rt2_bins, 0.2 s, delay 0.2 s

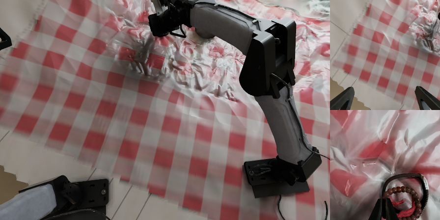R 562 19 38, 55 29 -78, 35 -93 -10, 7. L 277 351 309, 48 1 -88, 0 -100 -1, 92. Camera 48 73 547, 32 -9 -94, -11 -99 6

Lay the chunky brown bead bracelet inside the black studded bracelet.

0 128 128 128 128 127 128 255 128 128 128 128 128 128 0
